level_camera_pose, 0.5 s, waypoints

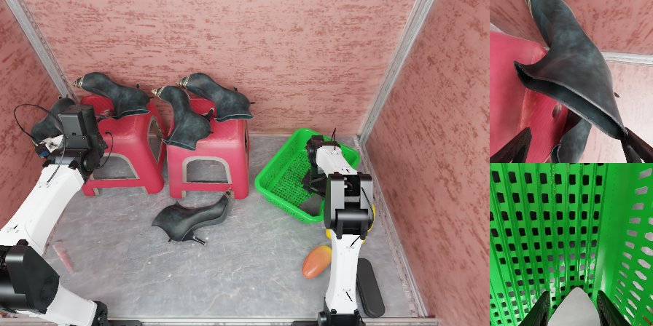R 270 867 558, 17 98 1, 81 -14 -56, 44. L -451 560 588, -52 32 79, -21 -95 24, 89. Camera 891, 1 78 63, 100 -1 0
R568717390517598501581486444044 L387640397448532579479405524089

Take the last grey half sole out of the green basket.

R568717389517599500581486444044 L396643385449537578481407531088
